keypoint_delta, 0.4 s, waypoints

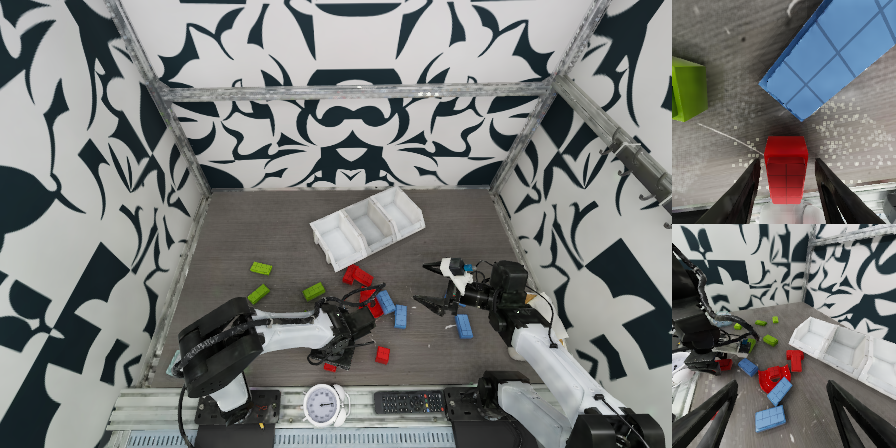R 213 682 340, -89 23 38, 40 1 92, 89. L -13 867 210, -1 100 -1, 97 1 -24, 57. Camera 884, 0 79 61, 100 1 0

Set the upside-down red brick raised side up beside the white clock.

R500500500498500496502500504 L494467516501500506508502497
